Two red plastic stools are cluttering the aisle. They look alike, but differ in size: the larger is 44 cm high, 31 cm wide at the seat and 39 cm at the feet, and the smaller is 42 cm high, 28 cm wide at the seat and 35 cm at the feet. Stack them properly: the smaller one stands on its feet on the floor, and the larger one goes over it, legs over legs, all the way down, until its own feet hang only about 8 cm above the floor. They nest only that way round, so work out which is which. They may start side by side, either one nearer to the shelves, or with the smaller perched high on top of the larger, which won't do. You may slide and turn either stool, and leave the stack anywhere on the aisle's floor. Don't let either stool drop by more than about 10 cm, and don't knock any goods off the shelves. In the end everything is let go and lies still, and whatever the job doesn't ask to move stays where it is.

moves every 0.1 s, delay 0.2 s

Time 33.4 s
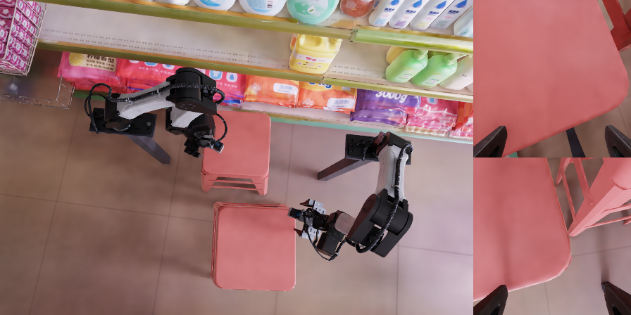C579 R562803249447583516530500596093 L477803318535592482457499410093

R481474446487504518500 L530488487505489491500
R483476450489504517500 L529487485504488490500
R483476441488504517500 L530487475504489489500
R483478448488503517500 L529487481503490490500
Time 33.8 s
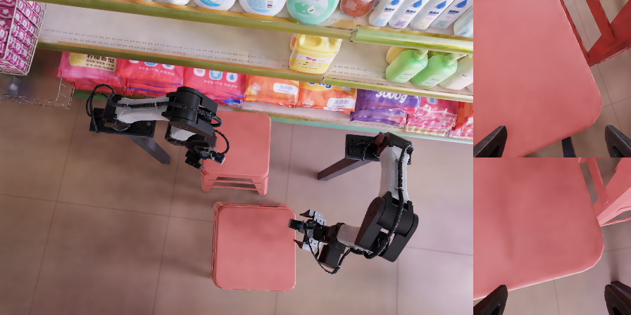C579 R561801238446583514529503596093 L478803308536592483456500410093

R486482453489503517500 L528487482503488489500
R489485455490504516500 L526487480503487488500
R489485447490504516500 L526486471502488487500
R488482451488503516500 L525486478502490488500
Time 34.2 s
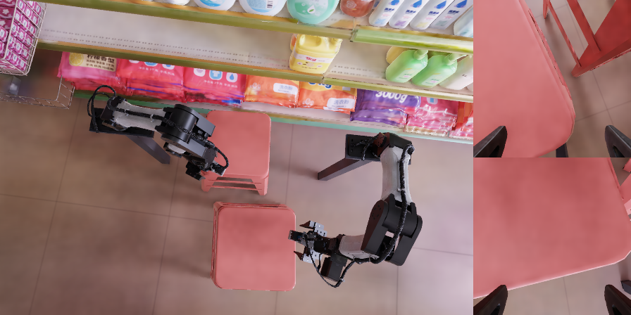C579 R561800229445583512529505596093 L479803297538591483456502410093

R489481452488503516500 L524486480501488488500
R490483453489503516500 L522487479501487487500
R491483445489503516500 L522486469500488486500
R491482450488503516500 L521486475500489487500
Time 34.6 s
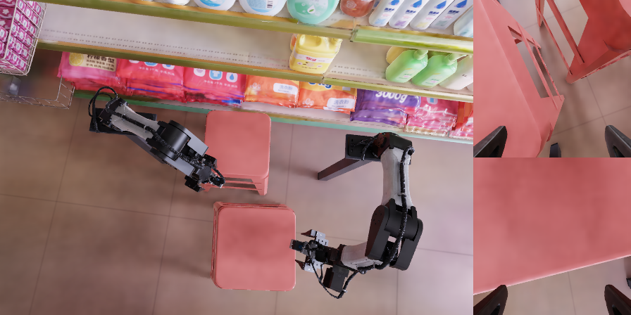C579 R562800221445583512529505596093 L479803287542589483455503411093

R493482452488503515500 L520487478500487487500
R494484452489503515500 L519488477500486486500
R495486446488503515500 L518487470499486485500
R495485452488503515500 L517488476499488486500
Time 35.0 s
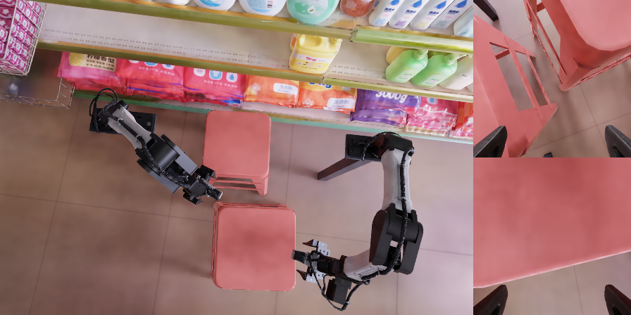C579 R563800212445583511529506596093 L479802275547586482456505410093

R496484456488503515500 L517489484500487487500
R496485458489503515500 L517490491501486487500
R496486456488503516500 L518490490501486486500
R496486458488503516500 L515491489501487487500
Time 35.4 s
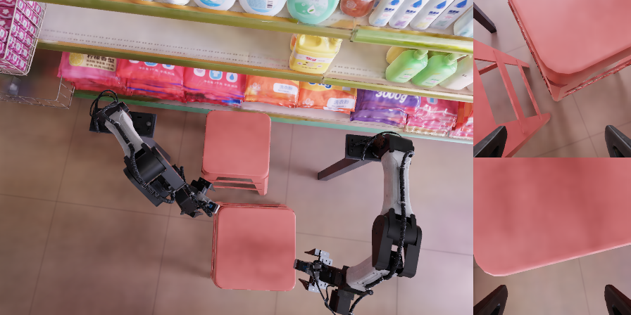C579 R565801205445583511529507596093 L479800264553583480457506410093

R496485461488503516500 L515492493501488488500
R494484465488503515500 L516492499501488489500
R493484466487502515500 L517492502501488489500
R493484466487502515500 L517491502501488489500
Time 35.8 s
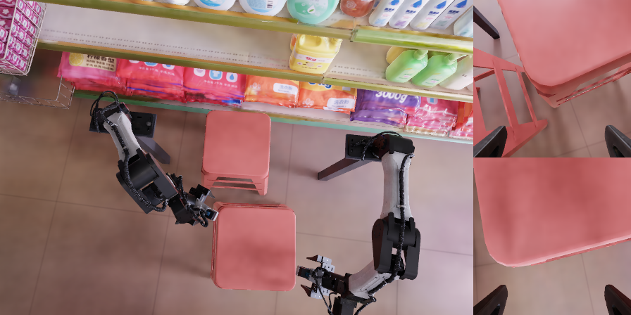C579 R567802200445582511529506595093 L478800258557580481459508409093

R494485463487502516500 L517491500501489488500
R495485461486502516500 L517490498501489488500
R496485462486502516500 L517490498501489488500
R494484466487502515500 L517490501501489489500
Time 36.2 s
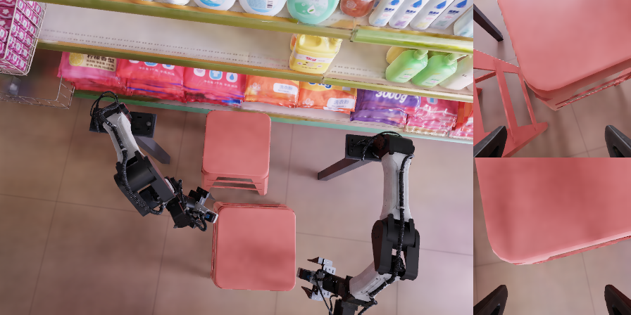C579 R568802198444582512529506595093 L479799256560578483461510408093

R492484468487502515500 L516491505500490490500
R490483470487502515500 L515492508500490491500
R490484470487502515500 L515492508500490491500
R490484470486502515500 L515492508500491491500
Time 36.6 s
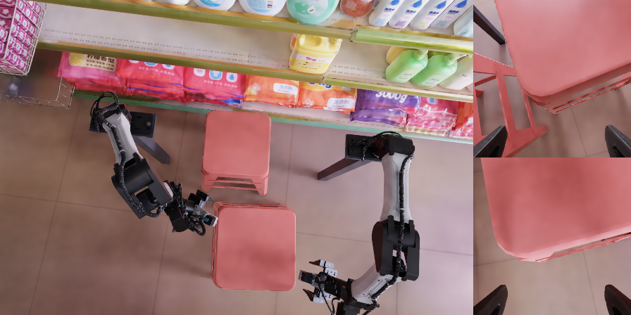C579 R569802197444582512529506595093 L479799254562577484463511408093

R490484469486501515500 L515492507500491491500
R490484472487501514500 L514492506500492492500
R490486475488501513500 L512491504499493493500
R489489480490501510500 L510492502499495494500
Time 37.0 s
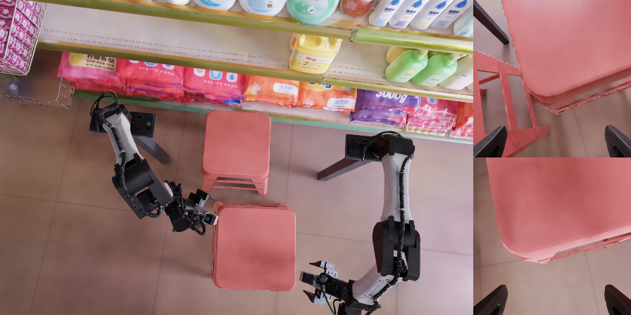C579 R569801194441580510529510595093 L480799255564576487467513407093

R490492487493501508500 L507494501499497496500
R492496492495501505500 L505496499499499497500
R495498495497500503500 L502498499
R497499497 L501499498
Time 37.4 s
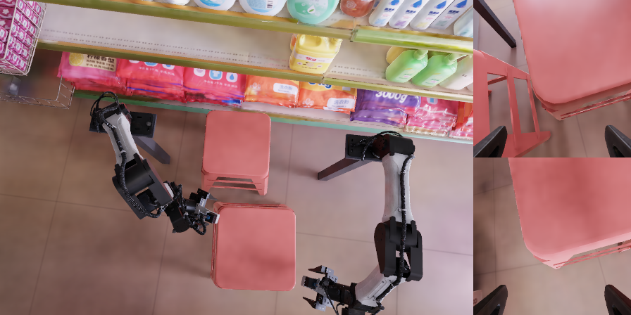C579 R567798190434575505529519594093 L482797256568572490471514405093

hold
hold
R500501502
R500501502
